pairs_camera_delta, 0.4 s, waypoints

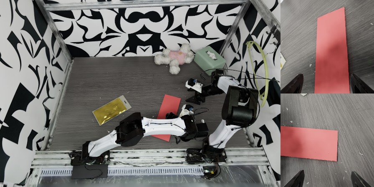R 285 10 986, -70 22 68, 24 -82 51, 72. L 181 137 916, -11 -24 96, 84 50 22, 73. Camera 944, -3 -54 -84

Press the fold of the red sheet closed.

done
